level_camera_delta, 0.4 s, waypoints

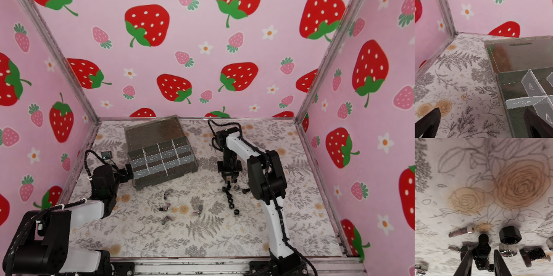R 96 860 455, 2 96 -28, 100 -1 3, 26. L -389 787 486, -21 39 90, 98 2 22, 95. Camera 892, 0 78 63, 100 0 0

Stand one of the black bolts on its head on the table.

R498517503502500501500
